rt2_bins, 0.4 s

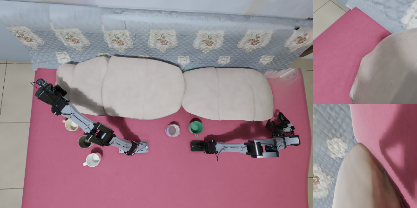R 205 -715 122, 95 -14 -27, -27 2 -96, 92. L 360 715 184, 54 48 -69, 67 -74 1, 0. Camera 117 200 1220, 15 -9 -98, -1 -100 9

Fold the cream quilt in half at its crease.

0 138 149 126 128 128 127 0 128 128 128 128 128 128 255
